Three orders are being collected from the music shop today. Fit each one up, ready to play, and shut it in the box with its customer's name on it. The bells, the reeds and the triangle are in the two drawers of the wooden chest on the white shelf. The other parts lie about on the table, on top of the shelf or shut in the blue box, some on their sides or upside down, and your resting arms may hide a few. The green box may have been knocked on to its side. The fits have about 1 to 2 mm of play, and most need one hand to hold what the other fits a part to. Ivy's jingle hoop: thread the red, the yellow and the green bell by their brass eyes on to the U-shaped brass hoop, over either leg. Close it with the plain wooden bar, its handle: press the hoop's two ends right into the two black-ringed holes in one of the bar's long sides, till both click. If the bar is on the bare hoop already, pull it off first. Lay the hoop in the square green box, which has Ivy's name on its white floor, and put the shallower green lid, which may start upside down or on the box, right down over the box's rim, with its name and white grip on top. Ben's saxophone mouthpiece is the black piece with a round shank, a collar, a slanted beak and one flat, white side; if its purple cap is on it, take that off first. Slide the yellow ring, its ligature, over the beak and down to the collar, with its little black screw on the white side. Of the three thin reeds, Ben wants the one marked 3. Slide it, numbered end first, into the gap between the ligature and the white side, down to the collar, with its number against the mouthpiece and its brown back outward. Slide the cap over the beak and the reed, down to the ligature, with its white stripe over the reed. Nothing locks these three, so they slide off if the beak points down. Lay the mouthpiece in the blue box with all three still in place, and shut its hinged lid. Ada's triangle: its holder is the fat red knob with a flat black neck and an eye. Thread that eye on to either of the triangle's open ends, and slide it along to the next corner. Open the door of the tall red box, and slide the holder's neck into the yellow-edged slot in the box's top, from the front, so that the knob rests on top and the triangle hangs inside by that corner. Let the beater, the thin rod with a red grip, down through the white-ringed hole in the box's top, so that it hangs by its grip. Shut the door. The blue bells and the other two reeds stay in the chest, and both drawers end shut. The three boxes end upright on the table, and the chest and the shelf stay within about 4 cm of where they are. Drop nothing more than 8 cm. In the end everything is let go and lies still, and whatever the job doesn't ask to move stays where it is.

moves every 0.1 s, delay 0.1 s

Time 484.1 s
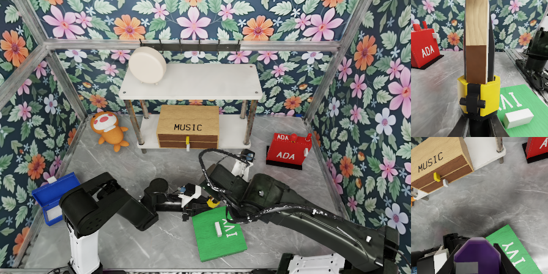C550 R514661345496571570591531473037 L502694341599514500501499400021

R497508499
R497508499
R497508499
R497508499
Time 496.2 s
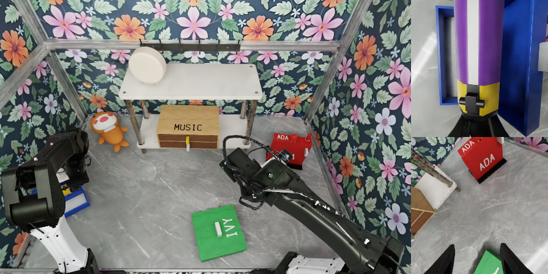C550 R541664352531572562567530432053 L375702365468594490445490583021

L502504472487499499490
L502504471487499499490
L503504472487499499490
L502502475488499499490
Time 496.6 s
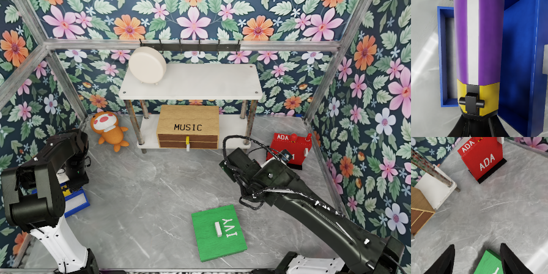C550 R541664352531572562567530432053 L375703363469594488444492583021

L501500481491500500490
L500498486493500500490
L500498491496500501490
L500498495
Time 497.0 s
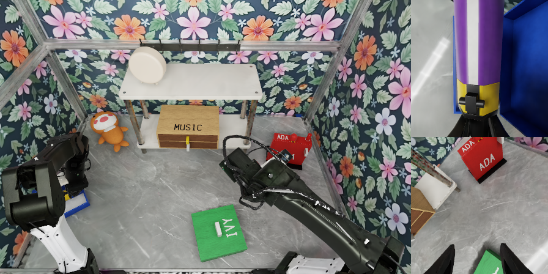C550 R541664352531572562567530432053 L376703359470593481444499583021

L500498498
hold
hold
hold
